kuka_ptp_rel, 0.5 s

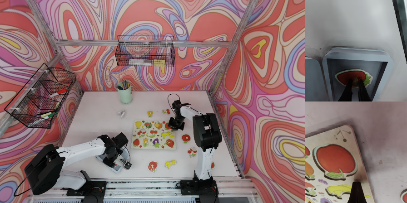R joints 13 115 78 -53 -11 31, 349 -197 23, -4 19 -98, -34 -93 -17, 0. L joints -44 80 39 -51 -1 75, 138 172 25, -2 3 -100, -86 50 4, 12. Camera -127 -48 895, 65 -1 -76, -1 -100 0

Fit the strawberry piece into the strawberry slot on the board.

L: PTP_REL {A1 -0.25, A2 -2.33, A3 0.20, A4 -1.23, A5 0.18, A6 -0.26}
L: GRIP(0.0)
